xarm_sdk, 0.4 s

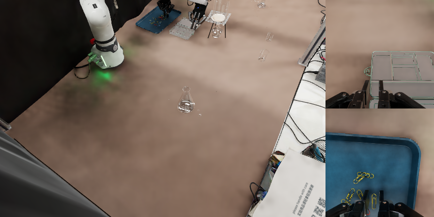R 36 27 26, 0 0 -100, 100 0 0, 20. L 291 -33 39, -1 -64 -77, -100 2 0, 20. Camera 845 -1142 900, -36 44 -82, 83 55 -7
right.set_servo_cartesian([35.5, 26.6, 26.2, -179.9, -0.2, 90.1])
right.set_gripper_position(196)
left.set_servo_cartesian([291.5, -32.7, 38.9, 179.7, -39.9, -90.7])
left.set_gripper_position(191)

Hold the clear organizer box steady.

right.set_servo_cartesian([36.3, 26.1, 27.5, -180.1, -0.2, 90.1])
right.set_gripper_position(195)
left.set_servo_cartesian([299.2, -39.1, 26.9, 180.1, -39.8, -90.6])
left.set_gripper_position(190)
